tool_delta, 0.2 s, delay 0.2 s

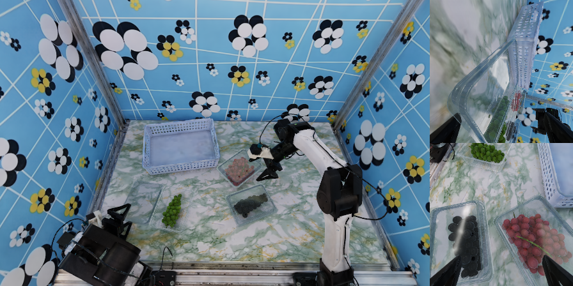R 166 761 467, -69 70 -19, -19 8 98, 94. L -318 826 303, 37 39 84, 14 -92 36, 89. Camera 900, 0 79 62, 100 -1 0

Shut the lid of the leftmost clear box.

R500500500500500500501 L504525486500499525501
